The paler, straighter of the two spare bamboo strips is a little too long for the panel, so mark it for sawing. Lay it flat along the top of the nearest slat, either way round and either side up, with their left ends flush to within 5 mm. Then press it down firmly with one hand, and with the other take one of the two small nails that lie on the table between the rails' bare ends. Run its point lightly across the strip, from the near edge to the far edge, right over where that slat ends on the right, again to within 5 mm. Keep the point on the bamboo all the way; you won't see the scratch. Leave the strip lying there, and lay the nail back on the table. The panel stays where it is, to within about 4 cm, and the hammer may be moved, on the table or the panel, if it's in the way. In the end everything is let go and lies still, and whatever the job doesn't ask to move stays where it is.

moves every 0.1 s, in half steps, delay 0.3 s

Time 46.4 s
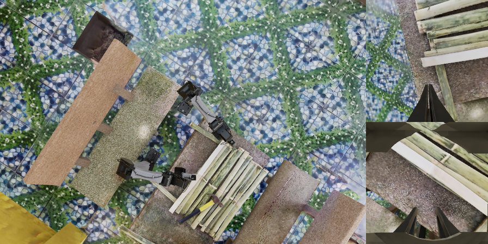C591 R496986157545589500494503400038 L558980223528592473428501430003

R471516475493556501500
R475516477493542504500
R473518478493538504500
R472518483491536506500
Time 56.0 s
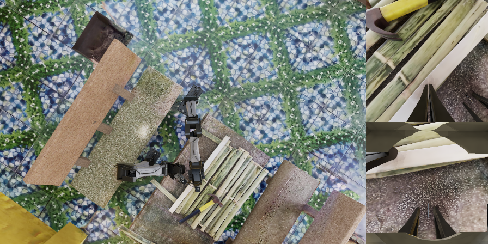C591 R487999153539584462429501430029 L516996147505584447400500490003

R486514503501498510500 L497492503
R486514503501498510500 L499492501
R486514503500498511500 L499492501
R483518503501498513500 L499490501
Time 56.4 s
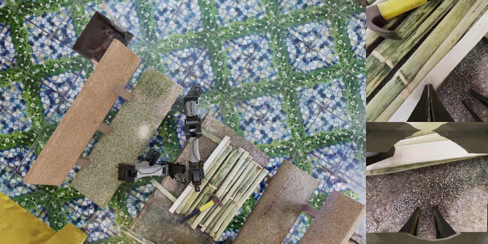C591 R486999154537585462429499429029 L516997148505585447400500490003

R500500500500500500500 L500500500
R500500500
hold
hold
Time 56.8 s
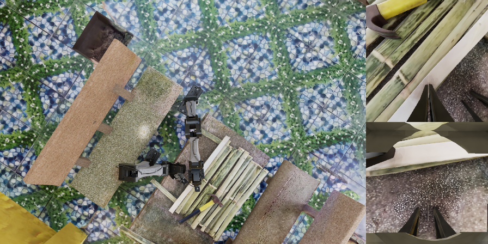C591 R487999153537584461429499429029 L516997148505585447400500490003

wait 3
R494504503501498504500
R489508503501498507500
R483510505501498510500
R479514504501498513500
R473518504501498516500
R472518502500498517500
R470520504501498518500
R500500500500500500500
R500500500
R497500500
hold
R493506501500500506500 L500506500503500500500
R487512501500500508500 L499514501
R487512501500500508483 L499520501506502500500
R487512501500500508483 L499528501507502502500
R487510501501500510487 L500538508511500500500
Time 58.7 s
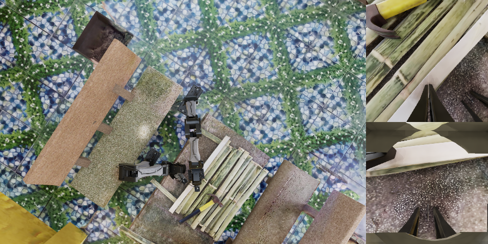C591 R487999153537584461429499430029 L516997148505585447400500490003

R484510501501500510495 L498544516514500500500
R484510501501500510500 L500550525518500502500
R484510501501500510500 L498564535524500502500
R484510501501500510494 L496582548530500502500
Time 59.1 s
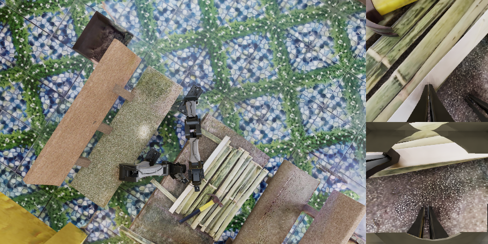C591 R488999153538584461429499429008 L515999148505585448400500490003

R484510501501500510494 L496600562538500502500
R484510501501500510500 L495600561537500503500
R484510501501500510500 L496598559537500503500
R484480501500500508500 L496598559535500502500
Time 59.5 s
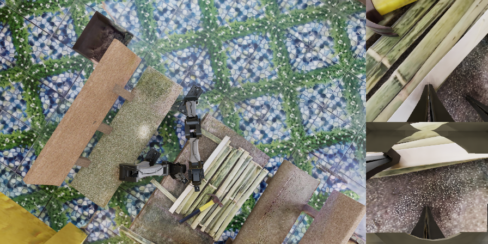C591 R488999153538584461429499429001 L515999148505585448400500490003

R484450501500500508500 L496598559535500502500
R484448501500500508500 L496598559535500502500
R489426491504502504500 L496598559537500503500
R486416483506504506500 L496598559537500503500
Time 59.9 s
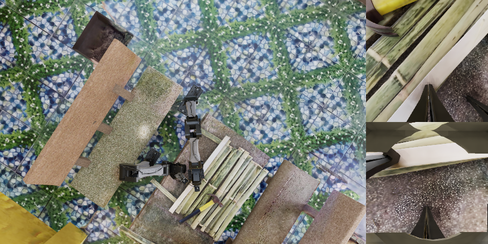C591 R487999153536585461429497429001 L515999148505585448400500490003

R485416481508504506500 L496598559537500503500
R468438467514508512500 L496598559535500502500
R450464454521508519500 L496598559535500502500
R441480451524508522500 L496598559535500502500
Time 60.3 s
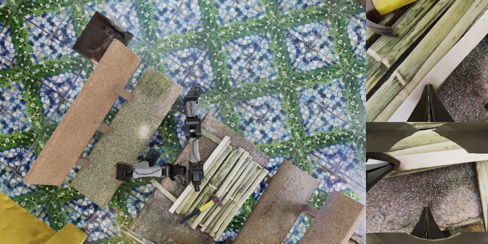C591 R485997152532587461427496432001 L515999148505585448400500490003

R446480452525504520500 L496598559537500503500
R454482455527502519500 L496598559537500503500
R460484458525500517500 L496598559537500503500
R458484457528500517500 L496598559535500502500
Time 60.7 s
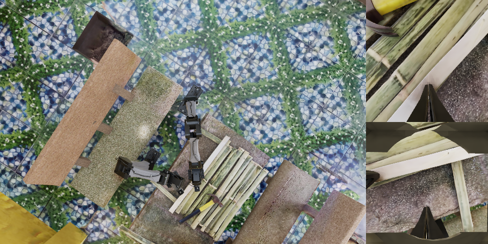C591 R477992143519592465419495441001 L515999148505585448400500490003

R457482453528502517500 L496596559535500502500
R460480453527502516500 L496598559535500502500
R458482451525502515500 L496598559537500503500
R454482453527502516500 L496598559537500503500
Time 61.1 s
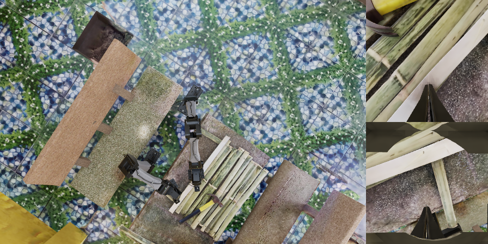C591 R469991133506597476414493449001 L515999148505585448400500490003

R455482454525504515500 L496598559537500503500
R473486446524504510500 L496598559535500502500
R487492443523502506500 L496598559532500502500
R497494453518500502500 L498598561532500502500
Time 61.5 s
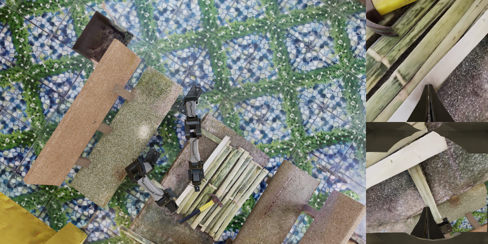C591 R461990123495599487411490456001 L515999148505585448400500490003

R513498465513496493500 L496600562530500502500
R526498478509494489500 L496600562530500502500
R533498479506494486500 L496600562530500502500
R529496483504496487500 L498598561532500502500
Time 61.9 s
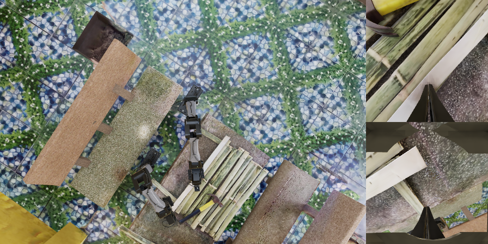C591 R458990113489599496409488459001 L515999148505585447400500491003

R529494481500496486500 L496598562532500502500
R529492478497496486500 L496600562535500502500
R532492475497496486500 L495600564535500502500
R532494472497496486500 L496600562535500502500
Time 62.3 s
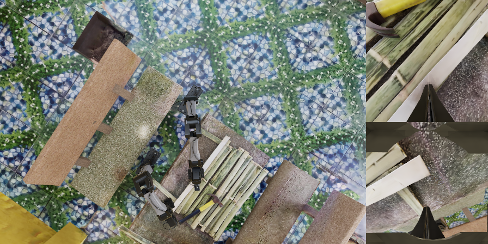C591 R461992111491600500410491458001 L515999148505583445400500491003

R533494471497496486500 L496600565535500502500
R532494472496494484500 L495600564535500502500
R532492472496494484500 L495600564535500502500
R527490476496496487500 L495600564535500502500
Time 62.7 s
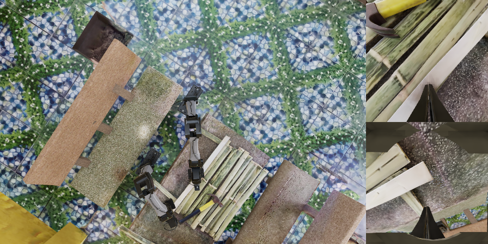C591 R463993109493600501409494458001 L515999148505583444400500491003

R524490479496496487500 L495600564535500502500
R522488482496496490500 L495600564535500502500
R519488485496496490500 L495600564537500503500
R519488485496496490500 L495600564537500503500
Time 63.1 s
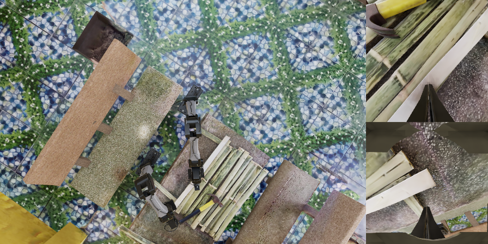C591 R464994108495600500409495458001 L515999148505582443400500491003

R519488485496496490500 L495600564537500503500
R517488486496496490500 L495600564537500503500
R517488486497496491500 L496600565537500503500
R517488486497496491500 L496600565538500502500
R517488486497496491500 L496600565538500502500
R517488486497496491500 L496600565538500502500
R517488486497496491500 L496600562535500502500
R519488488497496491500 L496600562535500502500
R516490490497496491500 L495600564537500503500
R510496496500498494500 L496600565538500502500
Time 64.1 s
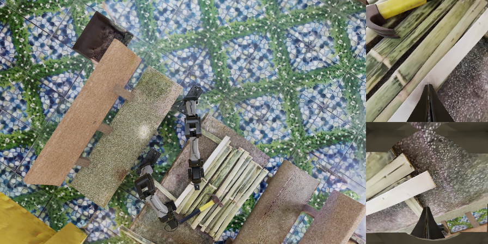C591 R465994107496600500409496458001 L515999148505582443400500491003

R506498497 L496600565538500502500
R506498497 L496600565538500502500
R506498497 L495600564537500503500
R504498496 L495600564537500503500
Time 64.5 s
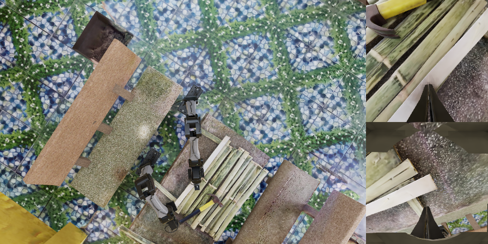C591 R466993106498600499410497457001 L515999148505582443400500491003

R504498496 L496600562537500503500
R506498497 L496600565538500502500
R504496496 L496600565538500502500
R504496496 L496600565538500502500
R504496496 L496600562537500503500
R504496496 L496600562537500503500
R504496496 L496600562537500503500
R503498497 L495600564538500502500
L496600565538500502500
L498600564538500502500
L496600562535500502500
R504500496499500499500 L495604566538500502500
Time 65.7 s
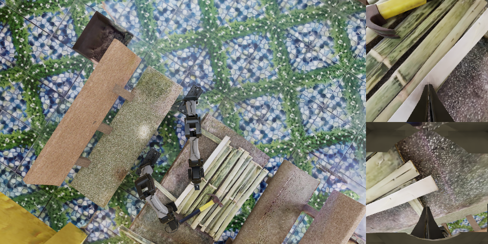C591 R467993106499600499410499456001 L515999148505582443400500491003

R510500490 L496610571541500502500
R514500486497498497500 L495612572541500502500
R517498486 L495610572541500502500
R516498490 L495610569541500502500
R516498490 L495608569540500503500
R517498489499496499500 L495608569540500503500
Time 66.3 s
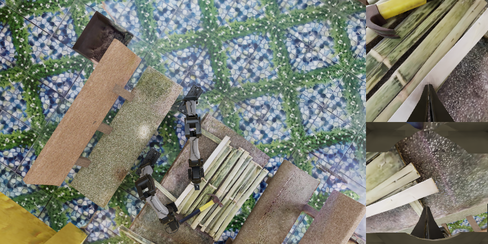C591 R468993105499600499410499456001 L515999148505582443400500491003

R516498490 L495608569541500502500
R513498496 L495610569541500502500
R508500500 L495608569541500502500
R508500503 L495608569540500503500
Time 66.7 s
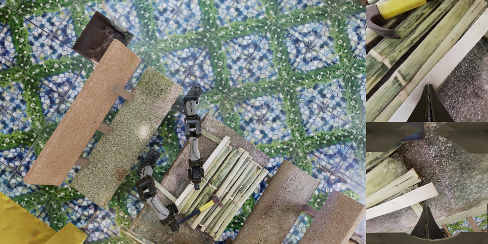C591 R469993102500600498410499456001 L515999148505582442400500491003

R508500503 L495608569540500503500
R508500503 L495608569541500502500
R508500503 L495610569541500502500
R507500502 L495608569541500502500
R506500503 L495608569541500502500
L495608569540500503500
L495608569540500503500
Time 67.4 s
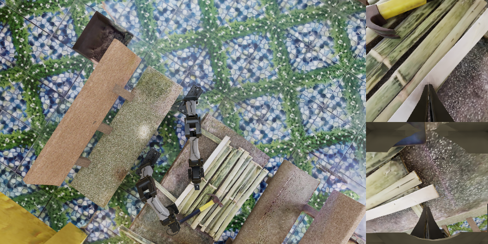C591 R470993102500600498410500456001 L515999148505582442400500491003

L495608569541500502500
R506500503 L495608569541500502500
R507500504499498499500 L495608569541500502500
R507500504 L495608569541500502500
L495608569540500503500
L495608569540500503500
L495608569541500502500
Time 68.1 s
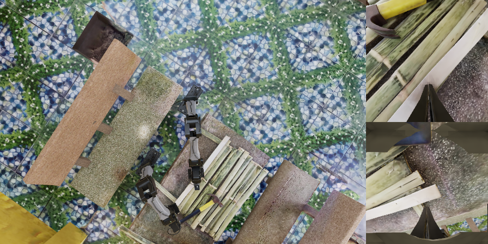C591 R471993102501600498411500455001 L515999148505582442400500491003

L495610569541500502500
L495610569541500502500
L495608569541500502500
R497500503 L495608569541500502500
R497500503 L495610569541500502500
R497500503 L495608569541500502500
R497500503 L495608569541500502500
R497500503 L495608569541500502500
R497500503 L495610569541500502500
R497500503 L495608569541500502500
R497500503 L495608569541500502500
L495608569541500502500
L495608569541500502500
L495608569541500502500
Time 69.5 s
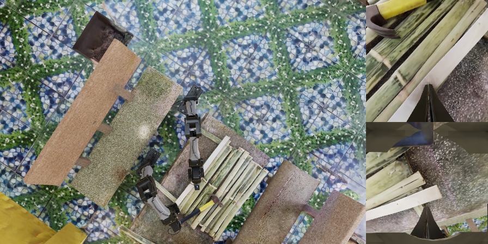C591 R471993102501600498411500454001 L515999148505582442400500491003

L495608569541500502500
R500500500501500501500 L495608569541500502500
R500504500 L495608569541500502500
R500506500 L495608569541500502500
R500508500503500503500 L495608569541500502500
R500510500 L495608569541500502500
R499512501 L495608569541500502500
R500514500504500504500 L495608569540500503500
R499516501506500503500 L495608569541500502500
R499518501507500504500 L495610569541500502500
R499520501507500504500 L495610569541500502500
R499522501507500504500 L495608569541500502500
R499522501507500504500 L495608569541500502500
R499522501507500504500 L495608569540500503500
R500522503507500504500 L495608569541500502500
